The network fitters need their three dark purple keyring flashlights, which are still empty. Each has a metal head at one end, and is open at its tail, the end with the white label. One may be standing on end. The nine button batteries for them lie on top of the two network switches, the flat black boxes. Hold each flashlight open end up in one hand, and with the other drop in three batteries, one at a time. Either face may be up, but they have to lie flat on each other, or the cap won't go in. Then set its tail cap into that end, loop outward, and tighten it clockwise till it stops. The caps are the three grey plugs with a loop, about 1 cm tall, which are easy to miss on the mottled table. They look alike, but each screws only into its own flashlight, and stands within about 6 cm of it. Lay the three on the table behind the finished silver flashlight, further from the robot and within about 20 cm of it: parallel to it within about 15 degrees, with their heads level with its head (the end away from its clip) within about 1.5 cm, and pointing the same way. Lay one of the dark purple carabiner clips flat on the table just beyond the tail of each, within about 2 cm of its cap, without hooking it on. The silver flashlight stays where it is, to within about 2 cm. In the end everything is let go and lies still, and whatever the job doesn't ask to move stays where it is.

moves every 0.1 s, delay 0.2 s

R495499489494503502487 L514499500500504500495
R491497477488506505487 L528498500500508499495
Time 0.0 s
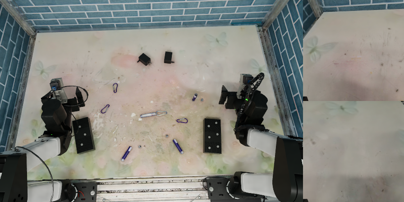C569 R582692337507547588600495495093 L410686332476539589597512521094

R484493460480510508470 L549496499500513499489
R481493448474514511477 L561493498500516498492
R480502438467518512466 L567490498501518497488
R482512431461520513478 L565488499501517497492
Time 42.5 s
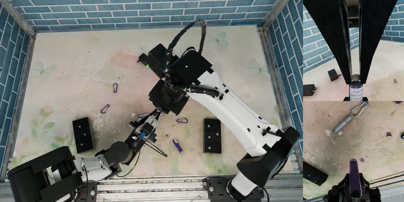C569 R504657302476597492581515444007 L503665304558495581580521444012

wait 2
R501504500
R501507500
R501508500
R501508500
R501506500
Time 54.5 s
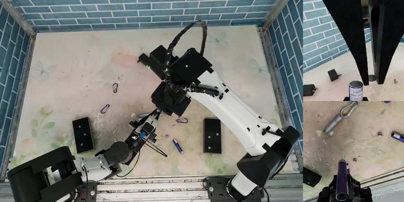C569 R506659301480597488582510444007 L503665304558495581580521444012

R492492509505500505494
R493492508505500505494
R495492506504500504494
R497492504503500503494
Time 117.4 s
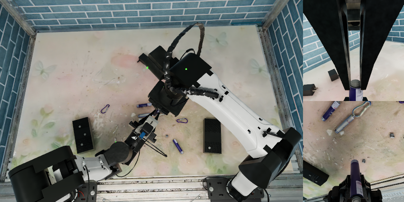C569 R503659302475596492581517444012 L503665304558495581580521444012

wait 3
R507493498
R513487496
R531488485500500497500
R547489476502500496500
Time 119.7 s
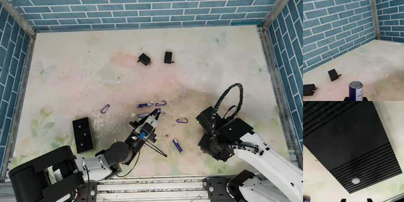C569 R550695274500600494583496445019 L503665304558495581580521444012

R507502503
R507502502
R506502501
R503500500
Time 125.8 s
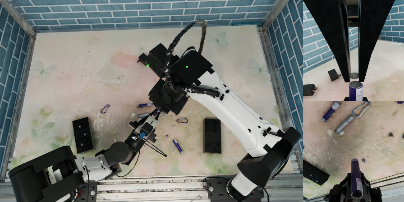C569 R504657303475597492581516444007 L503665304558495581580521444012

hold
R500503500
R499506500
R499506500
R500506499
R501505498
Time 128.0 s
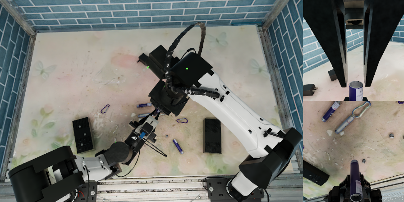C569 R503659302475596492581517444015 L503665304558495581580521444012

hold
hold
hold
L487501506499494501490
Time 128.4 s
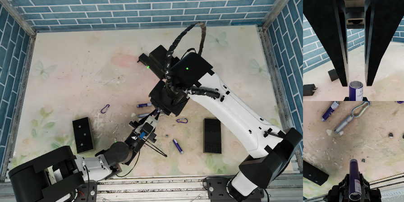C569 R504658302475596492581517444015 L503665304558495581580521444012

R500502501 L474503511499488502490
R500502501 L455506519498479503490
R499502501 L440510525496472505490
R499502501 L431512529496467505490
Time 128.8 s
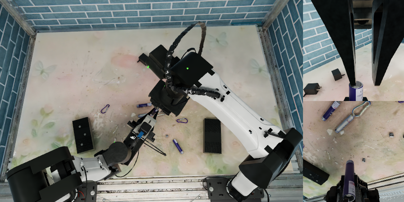C569 R503658302475596492581517444015 L499665306554494584583520448012

L428513529495465506490
R499496496501497499500 L427516529495464507490
R497489492501494499500 L426517528494464508490
R485492478503485497506 L426517527494464508490
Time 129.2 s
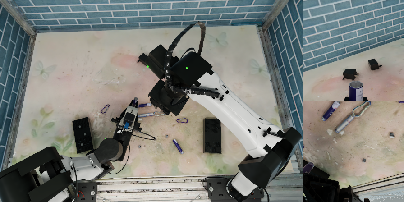C569 R503658302475596492581517444015 L480665314526497597595521476012

R474500463504476494506 L426517525494464508490
R470520456505468491508 L428516524494465507490
R473534460507466490500 L430515524493465507490
R482549473509464490500 L432517525493466508490
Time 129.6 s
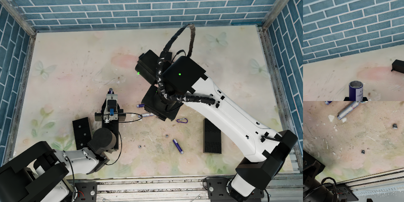C569 R497656295477597490589517457020 L457668323489501599597524511012

R486558482510462491500 L432518524492466508490
R487563490511462492500 L433520523491466508490
R487564494511462494500 L434519521491467507490
R487563495511463495500 L443518518491471507490
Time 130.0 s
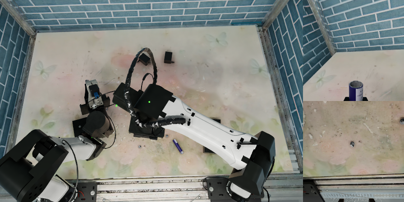C569 R491670283490599488599509492023 L435669331454502589586527544012

R487561495511464496500 L451518514491475506490
R488554497510467496500 L471516506491484505490
R489547498509471497500 L486514501492491504490
R493529501508480499500 L495513498492496504490
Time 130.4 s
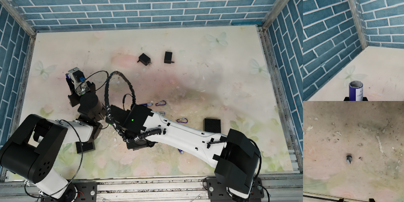C569 R488689279500600492596502527023 L417671338430503571569530566012

R497516503506488499500 L497513499493498504490
R500506504505493499500 L498512499493499503490
R502504503504496499500 L499512499494499503490
R503504502503497498500 L500510500495499502490
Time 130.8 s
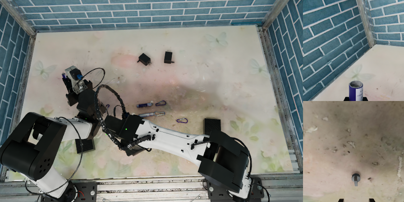C569 R485698278502600496590500544023 L415671338427503568565532569012

R503504501503497498500 L500508500496499502490
R504503500502498498500 L499504500
R504503499
R503502499
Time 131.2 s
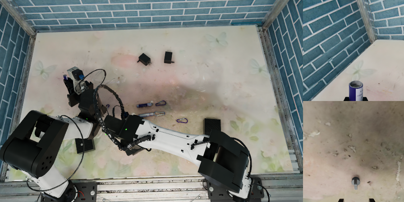C569 R485698279501600498589499546023 L415674337426505567564537568012

hold
hold
hold
R499504499500498500500
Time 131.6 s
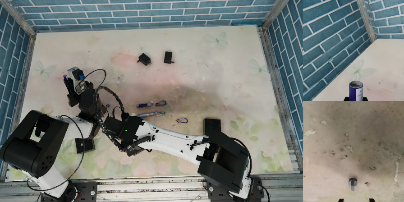C569 R486699279503600499588498547023 L415674337426505567564537567012

R498507499
R498509499500497500500
R497511500500496500500
R498509500500497500500
R498509500
R498509500
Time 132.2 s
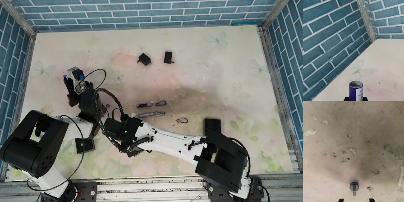C569 R486701278503600500587498549023 L415674337426505567564537567012

R499507500
R499505500
R499503501
R499502501
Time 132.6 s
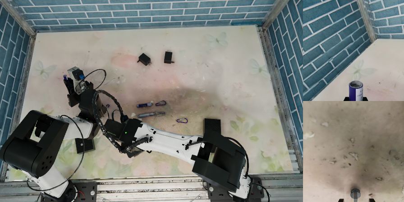C569 R485703278503600500586498550023 L415674337426505567564537567012

hold
hold
hold
hold
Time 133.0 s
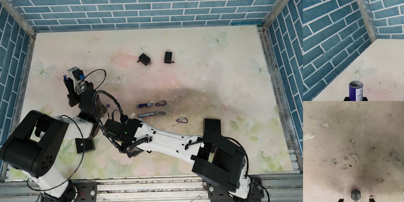C569 R485704278503600500586498550023 L415674337426505567564537567012

hold
hold
hold
R499499500500500500476
R499499500500500500476
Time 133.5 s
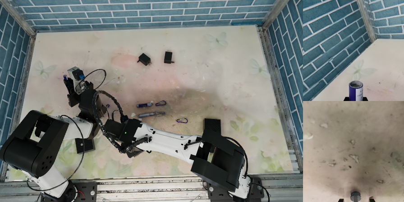C569 R485704278503600500586498550023 L415674337426505567564537567012

R499499500500500500491
R499499500
hold
hold
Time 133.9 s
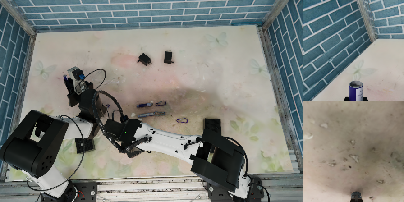C569 R485704278503600500586498550002 L415674337426505567564537567012

R500491501
R501483501
R513470509501488504498 L513500494500504500490
R525459516502476507498 L525500489500508500490
R537449523503465511498 L543500479500514500490
R542443529504459514498 L553499472500518500490
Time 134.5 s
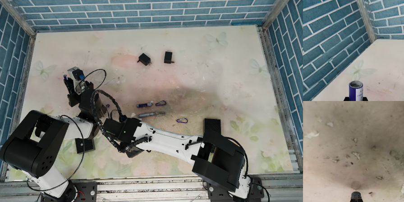C569 R486701279503600500583498555002 L416674337427505568565537567012

R542445527504454515498 L557495469501519499490
R542451523503451514498 L557494468502519499490
R542455519502449513498 L556496468502518499490
R541455517502448514498 L556498468501518499490
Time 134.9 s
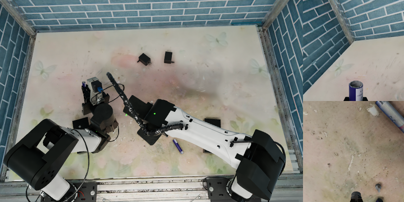C569 R499685291490599504560503580002 L435675330443506582577539551012

R539453515503447515498 L555498468500518499490
R536447516504446517498 L554497468500518499490
R529448512504445518498 L554499468500518500490
R523451506504444518498 L554502468499518501490
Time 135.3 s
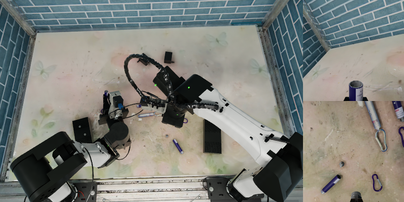C569 R513674301480598498520506598002 L457674321464505593587537532012

R499465495502443517498 L555503469499518501490
R478479486499444516498 L558503471499518501490
R461495477498450514498 L559506472499519502490
R454503473498457514498 L559508471499519503490
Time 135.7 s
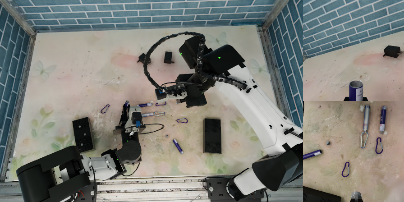C569 R519659310469595493471497596002 L476672311486504599593535512012

R463509473497472511498 L552508475498518504490
R474511480497485508498 L547506478499516504490
R487506488498494507498 L529506488499511504490
R493503492497498505498 L516508494499507505490
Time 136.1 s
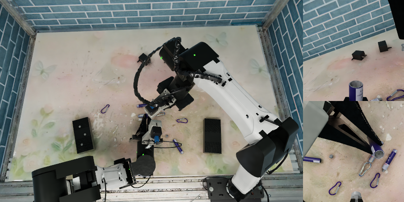C569 R507662305467592479435494576002 L494672302504504600594533495012

R495498494497499505498 L506508498499504505490
R495495493497500505498 L504506499499503504490
R495495493497500504498 L503506499499502504490
R496496493497500504498 L503506499499502503490
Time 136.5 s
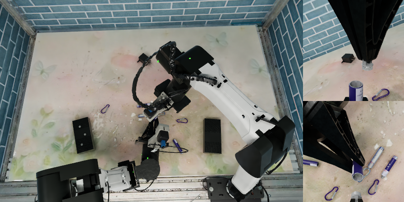C569 R506664304467592478433493574002 L499673300510504599593534489012

R497496493497500503498 L502506499499502503490
R498497494498500502498 L502505499499502503490
R499497496 L501503499
R500497497 L500502499
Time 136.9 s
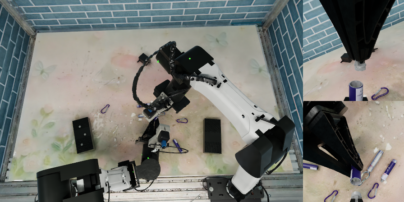C569 R505664303464590476433493574002 L500673300511504599593536488012

R501497498
R501497499
R501497499
R501498499
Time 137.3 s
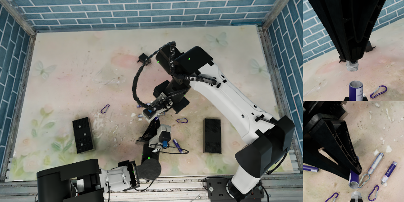C569 R504664303464590475433493574002 L500674300513505599592538486012

R501498499
hold
hold
hold
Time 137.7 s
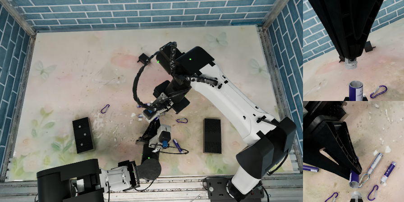C569 R504663302463590476433493574002 L500674300513505599592538486012

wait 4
R499506499
R498510497
R498510498
R496508500
R495508502 L500497501
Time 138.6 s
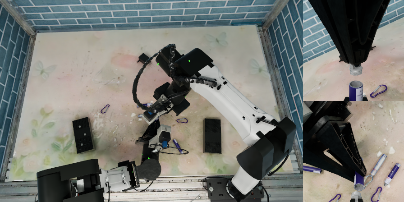C569 R505665301464590474433495574002 L500675300513506599591538486012

R495510501 L501497501
R494512500 L501497501
R494513498 L501496501
R494514496 L501496501
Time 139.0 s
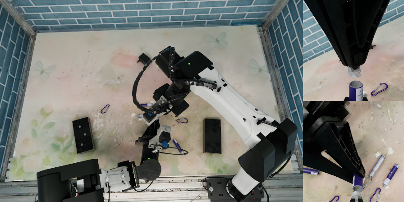C569 R504666301463590476433492574002 L500675300513506599591539486012

R495510496 L501497501
R497506497 L501498501
R498505497 L501498501
R498505497 L502498501
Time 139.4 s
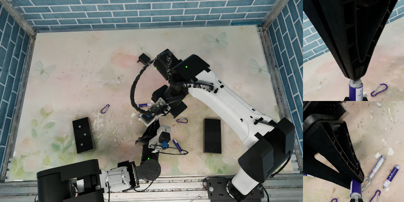C569 R503668301463590477433492574002 L500675299512506599591538486012

R498505497 L502498500
R498505497 L502498500
R498505497 L502498500
R498505497 L502498500
R498504497 L502497500
R499504497 L502497500
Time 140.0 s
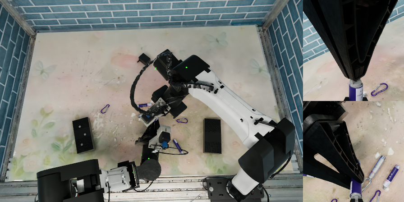C569 R503669301463590477434492574002 L500675299512506599591539487012

R499503497 L502497501
R499503497494509497498 L502497501
R499503497490519495498 L502497500
R499503497486527492498 L502497500
R499503497484532491498 L502497500
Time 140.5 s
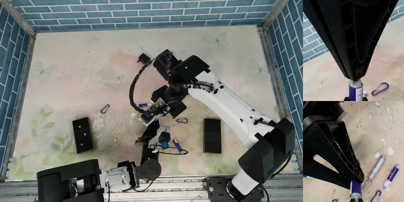C569 R503669301463590477436493577002 L500675299512506599591539487012

R499503497483534491498 L501497501
R499503498483535490498 L501498500
R499503498483535490498 L501498500
R499503498483535490498 L501498500
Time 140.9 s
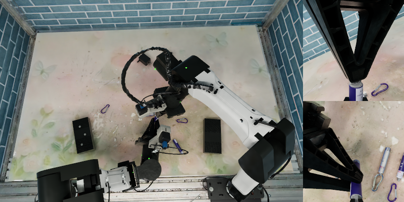C569 R503669301463590477462508592002 L500675299512506599591539487012

R499504498483536490498 L501498500
R499504498482536490498 L501498500
R499504498482536490498
R499504498482536490498
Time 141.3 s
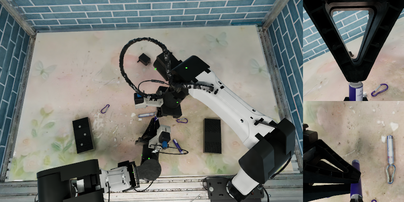C569 R503669301464590477496523597002 L500675299512506599591538487012

R499504498482536490498
R499504498482536490498
R499505498482536490498
R499505498482536490498
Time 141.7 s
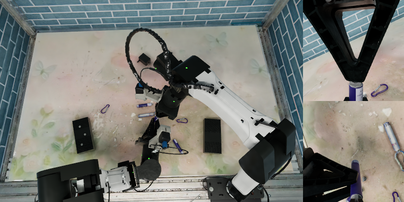C569 R503668300464590477531535589002 L500675299512506599592538487012

R499505498482537490498
R499505498481537490498
R500500500500500500498
R500500500500500500498
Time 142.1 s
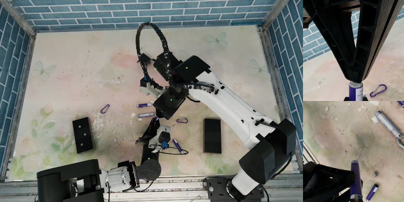C569 R504668300465591476558541570002 L500675299513506599592537486012

R500500500501497501498
hold
hold
hold
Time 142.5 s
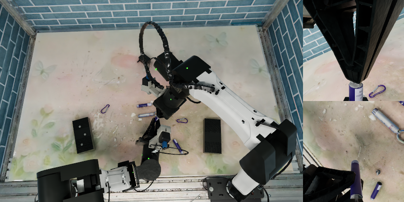C569 R504668300465591477562541567002 L500674299513505599592537486012

R500499500
R500497500
R500497500500500500519
R500497500500500500519
R499498501500500500514
R500498504 L496507499499499503490
R500498506 L495514499498499506490
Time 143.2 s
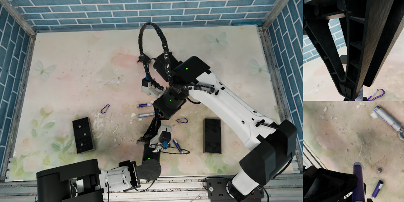C569 R504668299466591475562541567020 L501672300513504599593534486012

R500498506 L495514499498499506490
R504491508 L495514499498499506490
R507484510 L495513499499499505490
R521484509503502500500 L496511499499499504490
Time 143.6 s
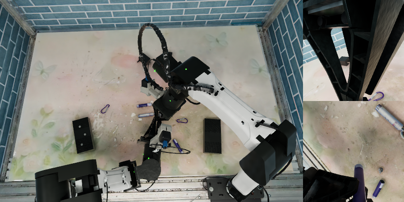C569 R504668298466591475562541567020 L502671300513503599593533486012

R536489506505503498500 L497508500499499503490
R553499500507505495510 L497509505495503505490
R563501497510506493510 L496510511490507507490
R565505496514506492512 L496511518483513510490
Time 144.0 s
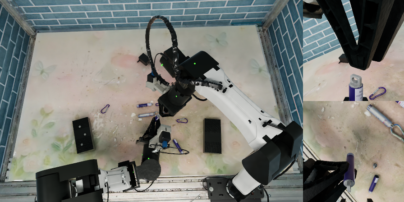C569 R510665301465591477565541565022 L501674300513505599592537486012

R564510499516507491507 L497509523478518511490
R550524493518508489508 L500515523474522514490
R537534488520510487505 L502523520471525517490
R510541484520511488500 L506525517470527517490
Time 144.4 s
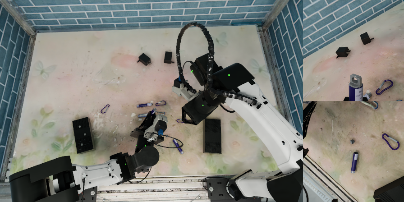C569 R530667296470595488573531560036 L496676307519521596587542474012

R488541486520512489500 L508521515470528516490
R472538491520513491500 L508517514470529515490
R468537495519516493500 L507514513471529514490
R471530500518517496500 L506514512471529514490
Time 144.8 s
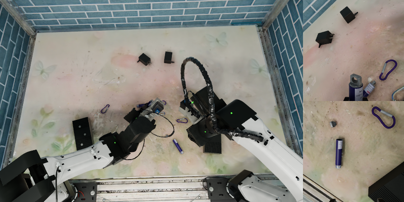C569 R534680284482598500578514561039 L493683316528552581572544446012

R474524504517517498500 L505519510470529516490
R483514511514515499500 L502522508469529517490
R490507514511512500500 L500520507469529516490
R496501516509509501500 L497517506469529515490
